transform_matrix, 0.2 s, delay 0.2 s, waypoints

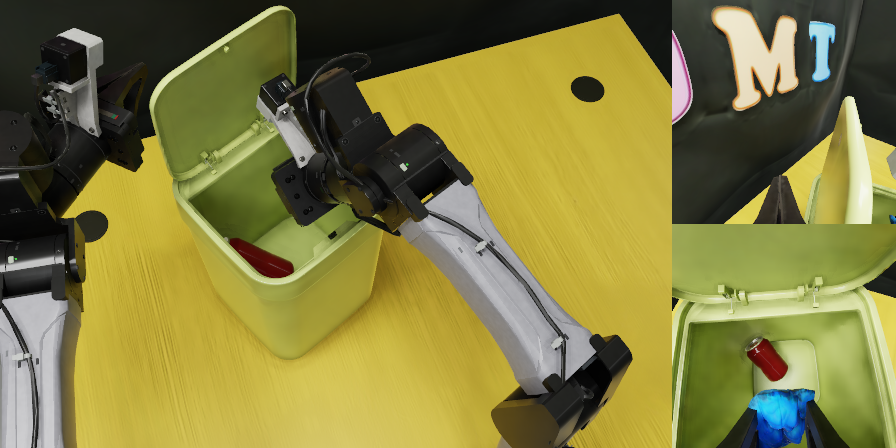R 382 -77 322, 58 24 -78, 35 -94 -3, 32. L 475 62 449, 71 -70 -1, -70 -71 1, 0. Camera -80 32 1054, 46 -16 -87, -32 -95 0
right matrix: 0.734 0.348 0.583 0.382 0.251 -0.937 0.243 -0.077 0.631 -0.032 -0.775 0.322; gripper: 0.032
left matrix: 0.016 -0.704 0.710 0.475 -0.002 -0.710 -0.704 0.062 1.000 0.010 -0.012 0.449; gripper: 0.000

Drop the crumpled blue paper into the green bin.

right matrix: 0.676 0.372 0.636 0.394 0.268 -0.928 0.258 -0.066 0.687 -0.004 -0.727 0.335; gripper: 0.062
left matrix: 0.022 -0.707 0.707 0.475 -0.003 -0.707 -0.707 0.062 1.000 0.013 -0.018 0.449
